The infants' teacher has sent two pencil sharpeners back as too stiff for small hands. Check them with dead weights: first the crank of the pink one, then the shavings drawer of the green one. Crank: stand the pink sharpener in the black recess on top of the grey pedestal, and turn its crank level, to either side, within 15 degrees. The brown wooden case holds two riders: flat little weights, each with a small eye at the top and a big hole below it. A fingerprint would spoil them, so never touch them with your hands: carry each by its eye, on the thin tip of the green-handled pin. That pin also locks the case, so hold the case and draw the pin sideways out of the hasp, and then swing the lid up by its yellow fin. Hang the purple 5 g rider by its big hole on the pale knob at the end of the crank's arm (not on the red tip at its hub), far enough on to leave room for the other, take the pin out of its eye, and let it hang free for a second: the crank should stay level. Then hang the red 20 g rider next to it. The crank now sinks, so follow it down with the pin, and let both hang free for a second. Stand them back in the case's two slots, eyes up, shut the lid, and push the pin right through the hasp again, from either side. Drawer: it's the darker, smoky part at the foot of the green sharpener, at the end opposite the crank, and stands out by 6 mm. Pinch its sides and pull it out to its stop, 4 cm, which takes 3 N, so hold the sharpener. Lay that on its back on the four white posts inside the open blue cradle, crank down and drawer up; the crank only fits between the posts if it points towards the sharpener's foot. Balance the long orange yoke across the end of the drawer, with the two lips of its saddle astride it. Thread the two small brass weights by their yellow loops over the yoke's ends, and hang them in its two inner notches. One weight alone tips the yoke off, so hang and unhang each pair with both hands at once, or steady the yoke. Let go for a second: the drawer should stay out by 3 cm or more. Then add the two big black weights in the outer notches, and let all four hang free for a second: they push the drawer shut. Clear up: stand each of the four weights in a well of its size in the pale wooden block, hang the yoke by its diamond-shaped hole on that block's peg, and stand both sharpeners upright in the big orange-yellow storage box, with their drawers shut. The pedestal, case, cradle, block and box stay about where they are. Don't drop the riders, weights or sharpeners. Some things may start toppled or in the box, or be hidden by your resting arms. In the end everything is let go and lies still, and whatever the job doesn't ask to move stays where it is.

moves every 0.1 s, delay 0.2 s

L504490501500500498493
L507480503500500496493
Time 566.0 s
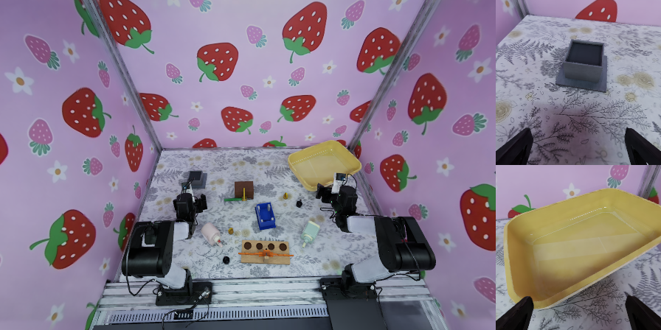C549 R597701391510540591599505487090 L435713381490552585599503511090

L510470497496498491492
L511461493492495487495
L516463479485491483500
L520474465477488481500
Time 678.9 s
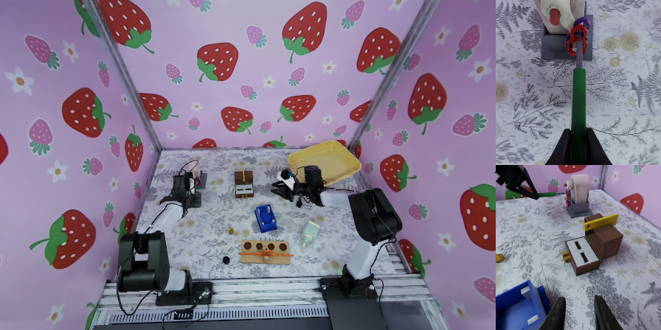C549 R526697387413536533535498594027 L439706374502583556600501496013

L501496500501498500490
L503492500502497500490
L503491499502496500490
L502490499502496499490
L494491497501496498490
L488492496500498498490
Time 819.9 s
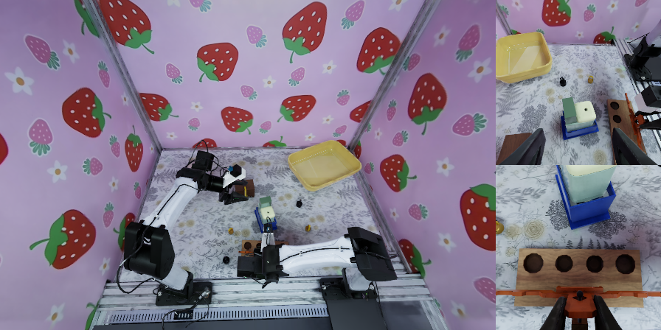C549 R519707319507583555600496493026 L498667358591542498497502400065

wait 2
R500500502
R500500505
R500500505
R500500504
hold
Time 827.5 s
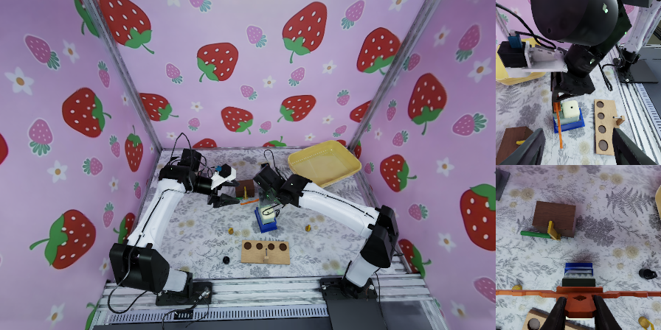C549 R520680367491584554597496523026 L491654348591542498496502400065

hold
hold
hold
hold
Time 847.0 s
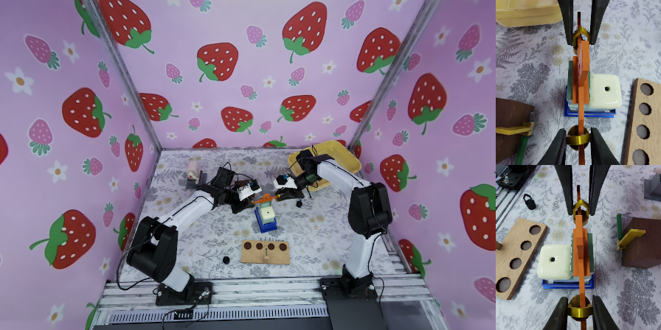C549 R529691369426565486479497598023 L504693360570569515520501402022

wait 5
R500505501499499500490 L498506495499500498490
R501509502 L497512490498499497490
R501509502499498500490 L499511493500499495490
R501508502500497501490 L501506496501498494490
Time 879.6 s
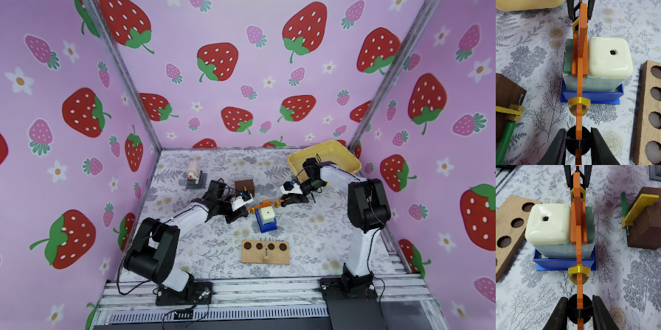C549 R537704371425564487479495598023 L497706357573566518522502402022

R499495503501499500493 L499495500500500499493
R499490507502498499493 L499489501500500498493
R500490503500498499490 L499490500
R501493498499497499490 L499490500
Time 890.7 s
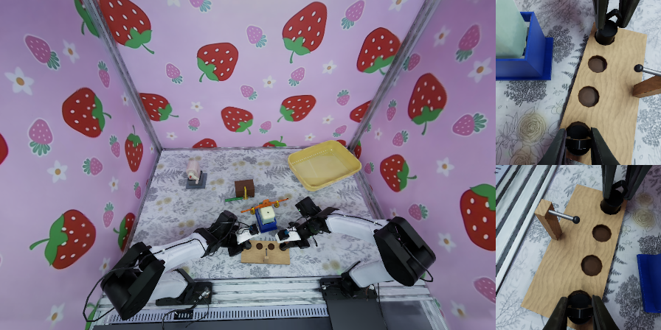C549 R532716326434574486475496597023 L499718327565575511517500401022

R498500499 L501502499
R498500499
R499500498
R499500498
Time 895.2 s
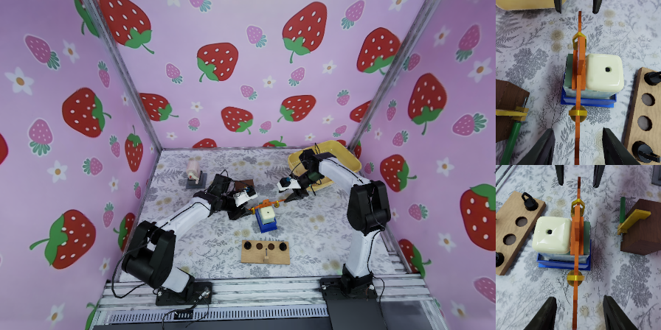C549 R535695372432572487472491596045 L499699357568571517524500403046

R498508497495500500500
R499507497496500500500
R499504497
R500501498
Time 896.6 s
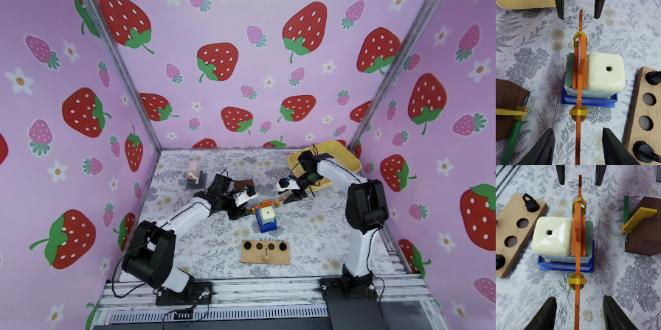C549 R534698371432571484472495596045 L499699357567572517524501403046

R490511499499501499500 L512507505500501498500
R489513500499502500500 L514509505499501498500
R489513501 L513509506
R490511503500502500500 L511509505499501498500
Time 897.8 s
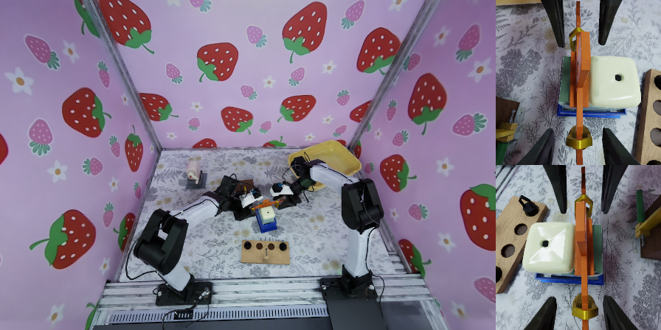C549 R529704367433572481474502597045 L505706359568572514521499402046

R499499504
R499499503
hold
hold
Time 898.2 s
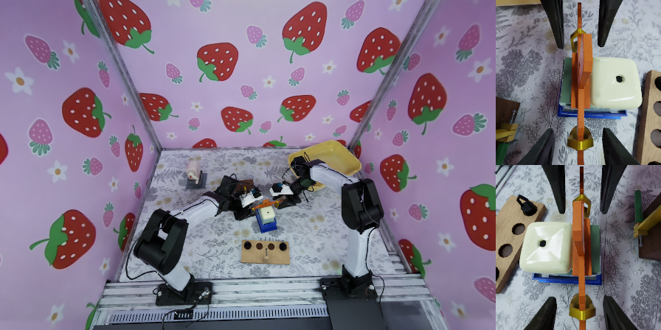C549 R529705368433572482474500597045 L505706359568571515522499402046

hold
hold
R500499500500500500493 L500500499499500499493
R500499500500500500493 L500500499499500500493
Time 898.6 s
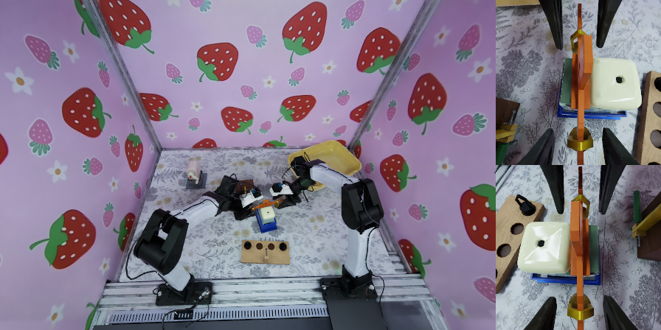C549 R528705368432572482474500597045 L505706359569571515522499402046

R500499500500500500486 L500501499499500500486
R500499500500500500486 L499501500500500500486
R500499500500500500486 L499501500500500500486
R500499500500500500486 L499500500500500500486
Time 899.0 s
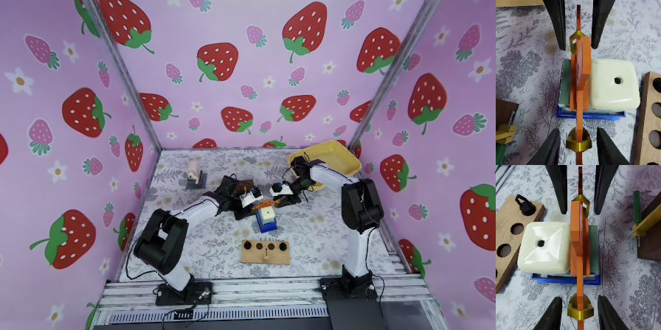C549 R528705368432572482474500597031 L505706359569571514522498402031

R500499500500500500486 L499500500500500500486
R500499500500500500493 L499500500500500500488
R500499500500500500493 L500500500500500500493
R500494500502500501493 L499495500502499500493
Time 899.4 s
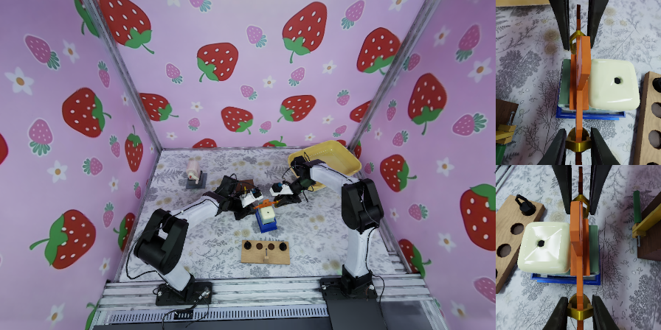C549 R528705368432572482474500597023 L505706359569571514522498402022

R501489501504500501490 L498489500503498501493
R501489501504500501490 L497490500503498501490
R501490501504500501490 L498491500503498501490
R501490501504500501490 L497492500503498501490
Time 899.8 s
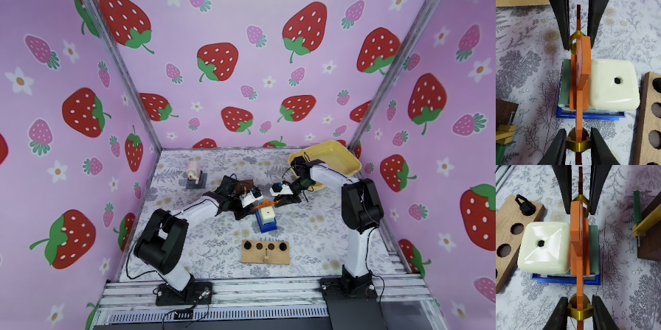C549 R528705368432572482474500597023 L505706359569571514522498402022

R501490501504500501490 L497493500503498502490
R501490501504500501490 L497493500503498502490
R501490501504500501490 L497493500503498501490
R501492501503500501490 L497493500503498501490
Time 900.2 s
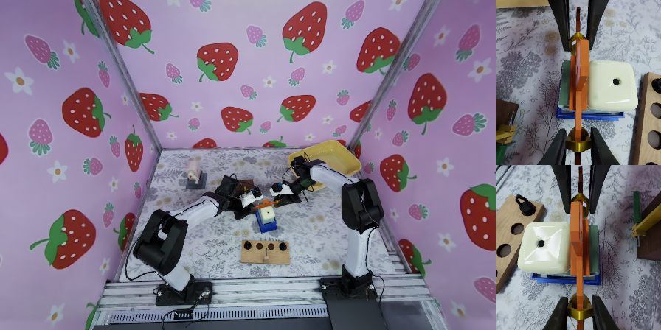C549 R528704368432572482474499597023 L506705359569571514522498402022

R501497500 L497495500
L498499500
R501502500 L498503499
L499503499
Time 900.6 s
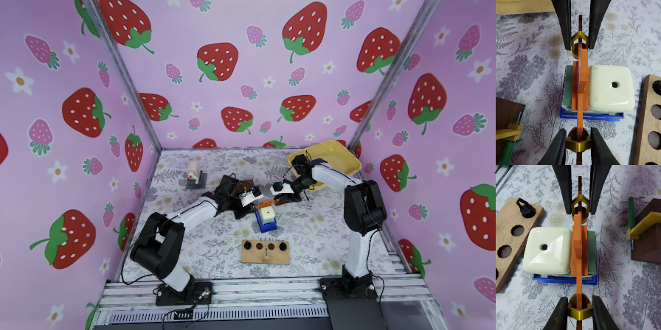C549 R528702369432571484474496597023 L505703359569570518523502403022

L499502499
hold
hold
R505500502501499500490 L496500499
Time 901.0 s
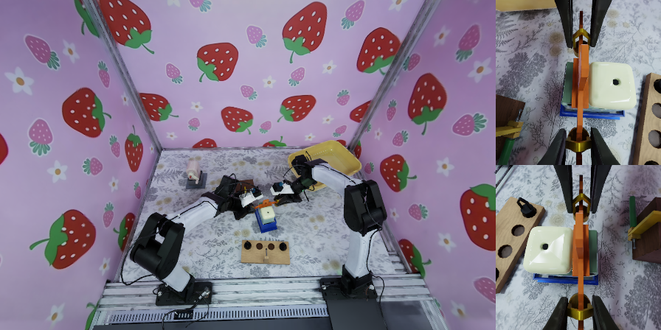C549 R529702368432571484474497597023 L505703359568571518524501403022

R509499504 L492498498
R508499503 L493498498
R507499503 L495496499
R503499502 L498497500
L498498500
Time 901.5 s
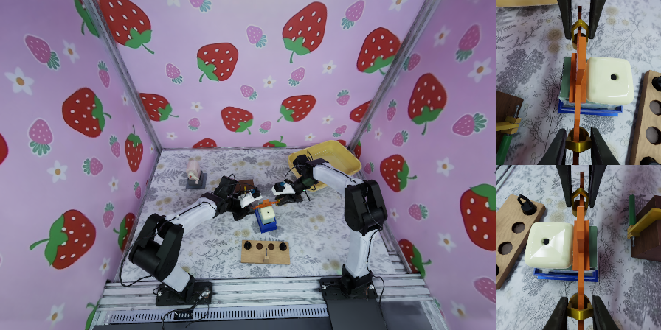C549 R530702369432571485474496596023 L504704358568572517524501403022

L499498501
L499497501
L499497501
L500497500
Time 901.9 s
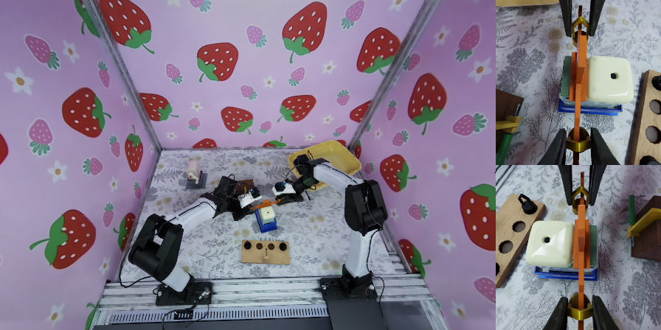C549 R530701369432571485473495596023 L503704358567572517524501403022

R501503500 L501498499
R501503500 L502498499
R500503500
R500503500
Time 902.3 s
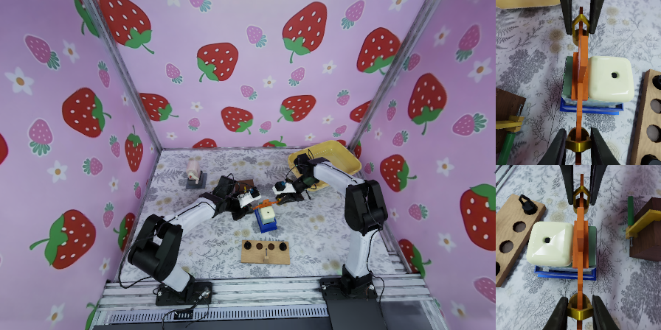C549 R531701369432571485473495596023 L503703358568571518524501403022

R500502500
hold
hold
hold
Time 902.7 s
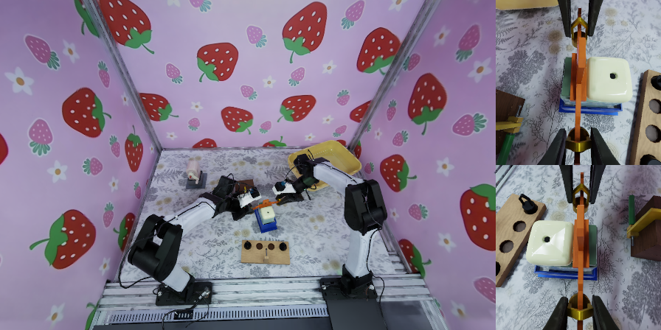C549 R531701369432571484473496596023 L503703358568571517523501403022

R502503501 L498500500
R504505501499500500490 L496500499
R508504502 L492500498
R511503503 L488501497
R513499503 L486502495
R513496503 L486503494
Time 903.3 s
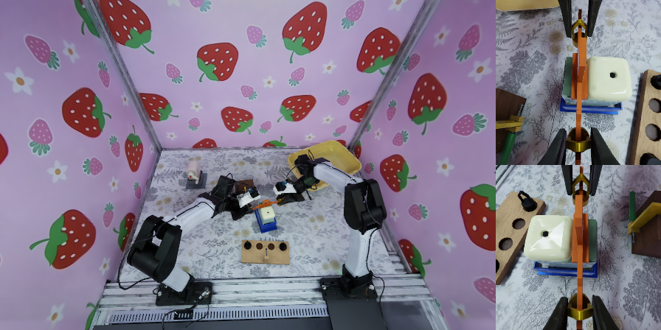C549 R532703370432571484473497596023 L502702358569571518524502403022

R510496501501499500490 L488503494
R508497499 L490503495
R504499497 L494504496
R502499497 L497504496
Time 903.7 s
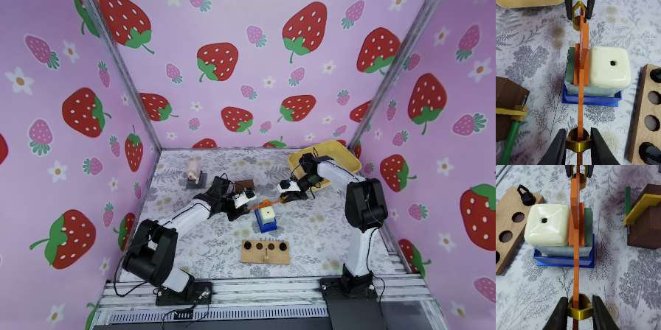C549 R536702372432571485474496596023 L498702357568571518524502403022

R501499498 L498504496
R501499498 L498503497
R501499498 L498503498
R501499498 L499503498
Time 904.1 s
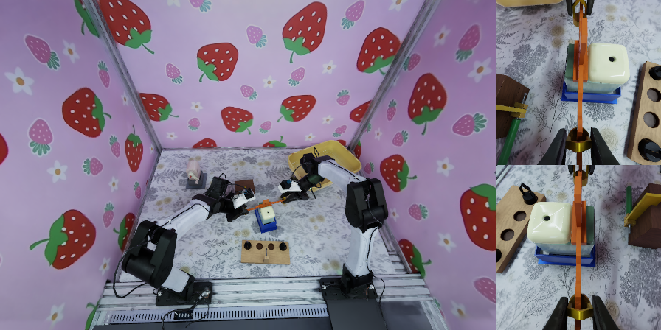C549 R537702371432571484473495596023 L497702357568571518524502403022

L499503498
L499502499
hold
hold
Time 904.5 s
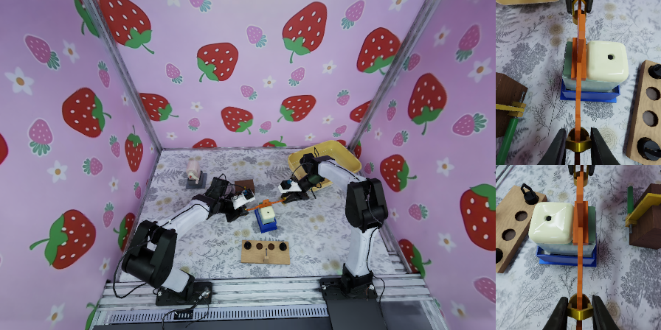C549 R537702371432571484473496596023 L497703356568571517523501403022

hold
R502499500 L498500500
R504499501 L496500499
R508499502 L492500498
R511499503 L490500496
R512499504 L489500495
R511499504 L489500495
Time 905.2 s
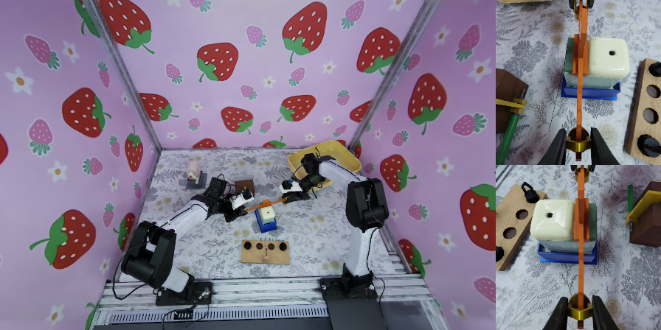C549 R538702371432571484473496596023 L495703356568571518524501403022

R511500504 L489500495
R511502503 L489501495
R509503503 L491501494
R508505502 L493501494
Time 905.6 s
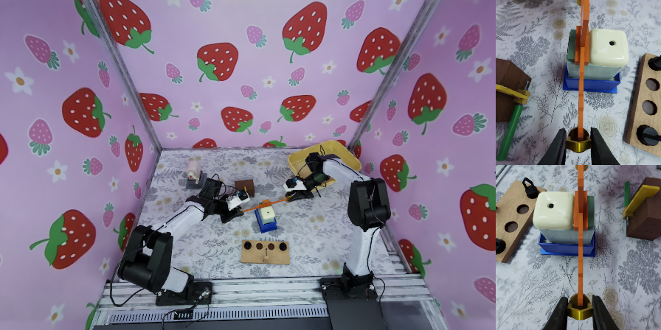C549 R542700373432571485474494596023 L491703355568571518524501403022

R504505501 L496501496
R502505500 L499501497
R500504500
R499504500
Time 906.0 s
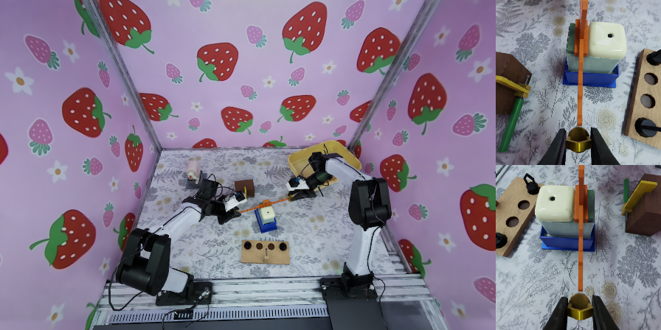C549 R545700373432571485473494596023 L489703354568571518524502403022

R499504501
R499504501
R500504501
R500503500
hold
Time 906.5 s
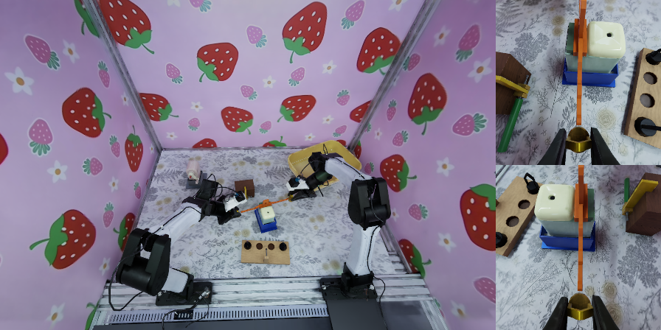C549 R545701373432571485473495596023 L489703354568571518524501403022

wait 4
R502500500 L497500499
R504500501 L494500499
R510500502 L485497493500501500490
R515500505 L477494490500502501490
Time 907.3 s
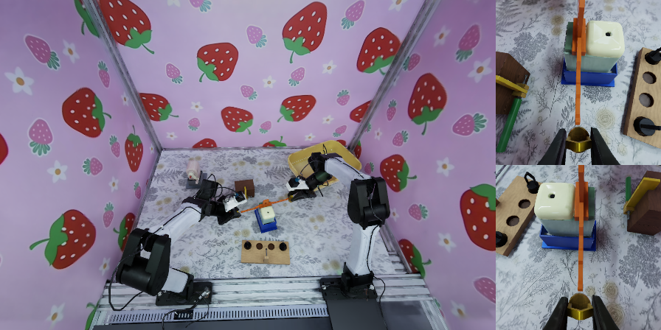C549 R545701373432571484473496596023 L489703354568571517523501403022

R519501505 L473481482502504502490
R520501504 L474470475503506503490
R515501501 L484465458502510505490
R511500499 L494464446501513506490
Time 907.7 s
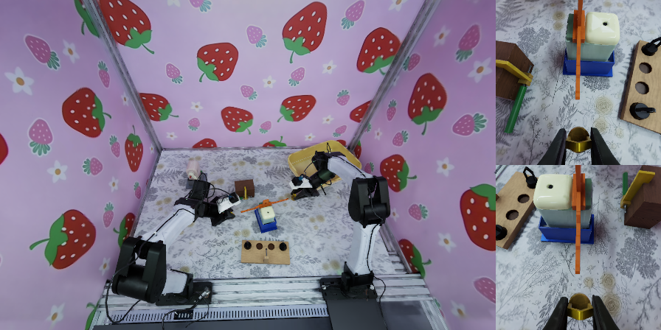C549 R549701375432571485474495596023 L482700351568571518523503403022

R505500498 L510478436497514508490
R502500498 L521494431493513510490
R501500498 L534514443490510513490
L541530459489505515490
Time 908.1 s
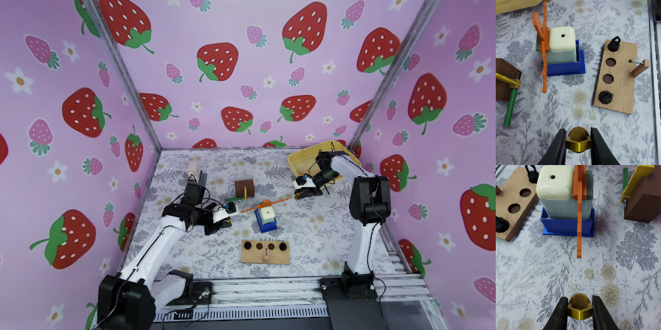C549 R553701376432571485473495596023 L482689335568573511508508401022

L548538484493501514490
L555537506499499511490
L553536526504496507490
L551535538506496504490
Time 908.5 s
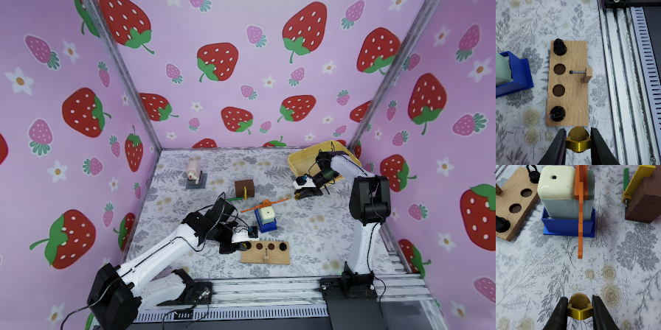C549 R553701376432571484473495596023 L497696316558581490487497401022

L542530540508496501490
L536526537508497499490
L521520526508498498490
L511516517507498498490
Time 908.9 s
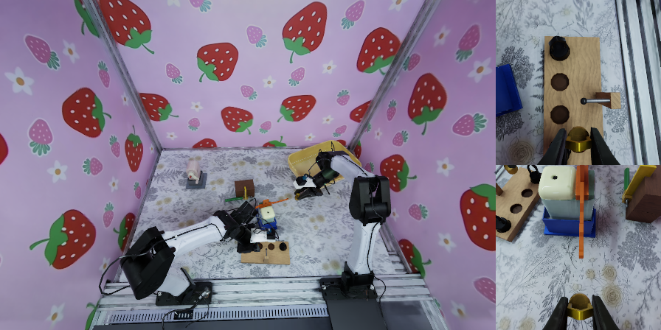C549 R553701376432571484473495596023 L508711321550586487486493401022

L505510513507498498490
L501510509505498500490
L500507509504498501490
L501504509504498501490
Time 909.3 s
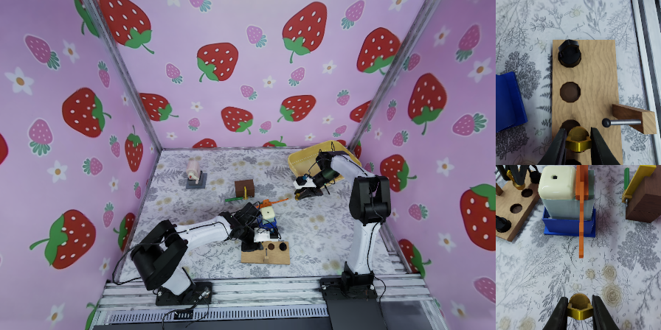C549 R553701376432571484473495596023 L511716324552585490486497401022

L501505508503498502490
L500505507503498502490
L500505508503498502490
L500505507502498502490
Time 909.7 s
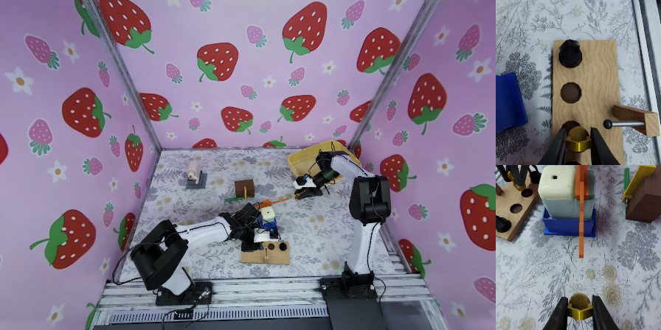C549 R553701376432571484473495596023 L511716324553584491486498401022

L500504505
L500502503
L501499502
L501498501
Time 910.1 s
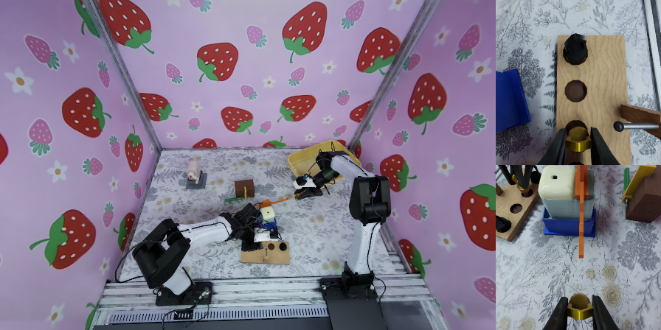C549 R553701376432571484473495596023 L511718325551586493487499401022

L501498500
L501498500
L502498500
L501498501
L501498501
hold
L502498500
L501498500
L501503501
L500508501
L500508500
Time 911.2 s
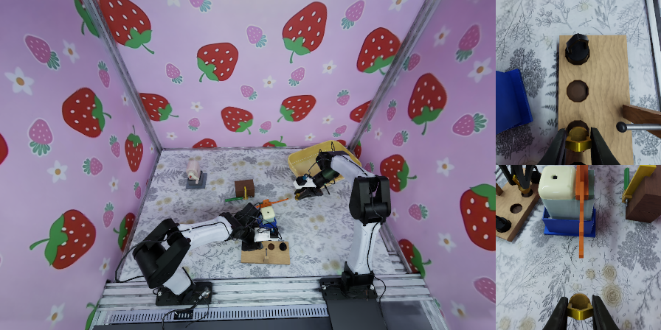C549 R553701376432571484473495596023 L511717326551586493488500401022

L500507499
L499505498
L498505498
L497506497
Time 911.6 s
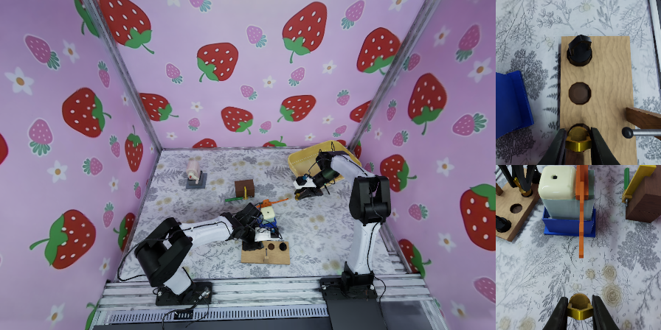C549 R553701376432571484473495596023 L512718326552585494488500401022

L497506497
L497506497
L497505497
L498503497
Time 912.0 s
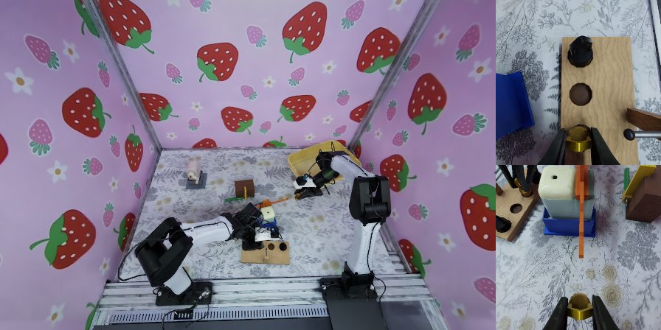C549 R553701376432571484473495596023 L512718326552585494488501401022

L499501498
hold
hold
hold
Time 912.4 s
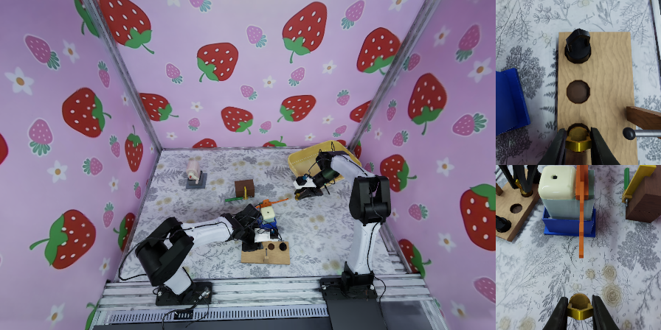C549 R553701376432571484473495596023 L512720326551586493488500401022

L502501499
L505503498500501500490
L504503498
L503502499
L502500499
L502500500
L502500499
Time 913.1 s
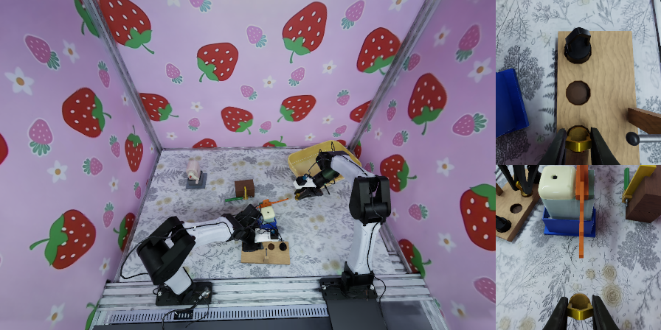C549 R553701376432571484473496596023 L512720326551586493487500401022

L502500499
hold
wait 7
L502499500500500499514
L502499500500500499512
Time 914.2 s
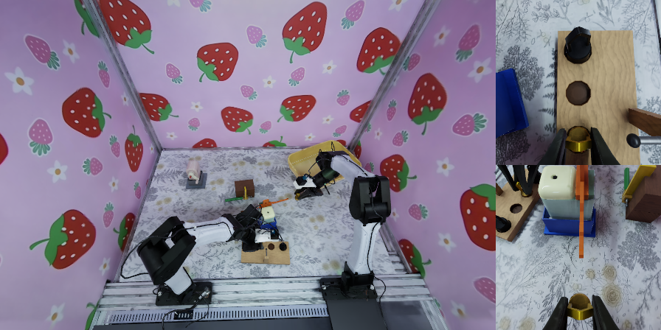C549 R553701376432571484473496596023 L512721326551586494487500401022

L501499500500500499508
L498499503
L497499503
L498499502
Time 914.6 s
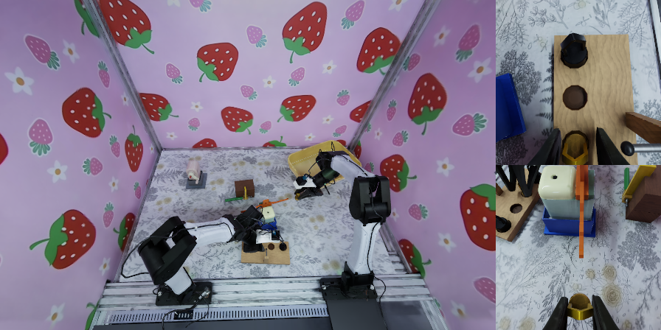C549 R553701376432571484473496596023 L513721325551586493486500401033

L498499502
L498499502
L498499501
hold
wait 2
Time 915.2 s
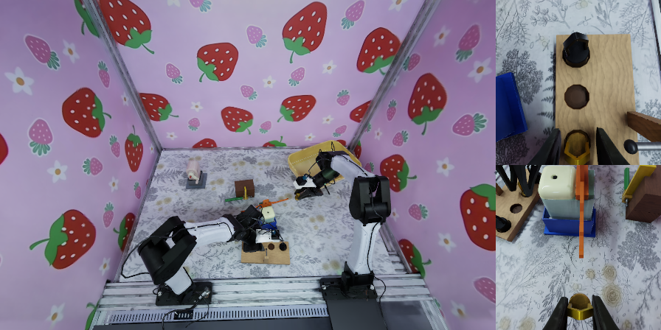C549 R553701376432571484473496596023 L513721325551585493487500401033

R502494492 L499486506502499498500
R505487484502501499490 L499472513504498495500
R508478470502503498490 L493461512504498495500
R510467462506504496490 L490455508504498496500
R504460452508504495490 L479450502502498498500
R497463443507504494490 L470448498500498501500
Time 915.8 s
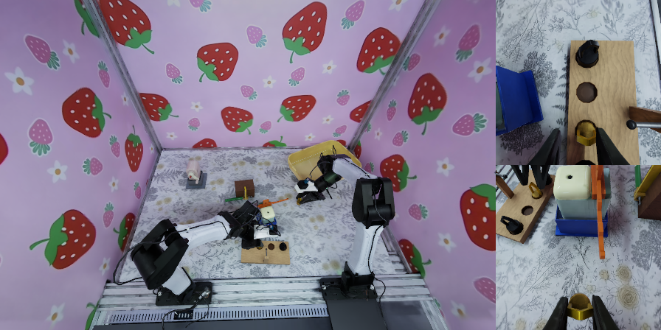C549 R554701368433572482474499596023 L511714329555584498491503400033

R488473437505505494490 L461441498499495502500
R481481436503506494490 L457438496498494503500
R472490441503508494490 L457447494496494505500
R467496447503510494490 L459458493493494507500
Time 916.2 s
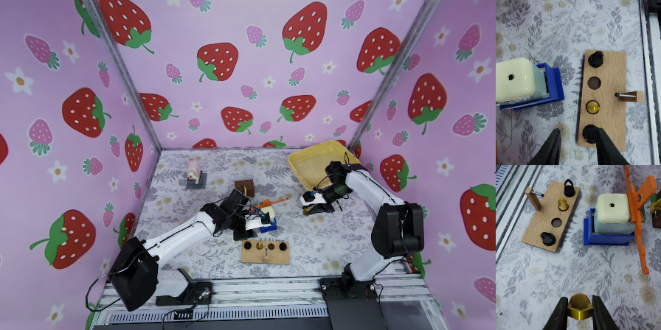C549 R554690348436576488477496597023 L503695332557582505499507400033

R459505456503512495490 L469480488492498508500
R454512465503514495490 L478494484492501507500
R450526483502516494490 L488502483494503505500
R446537497501518493490 L494500489496503503500
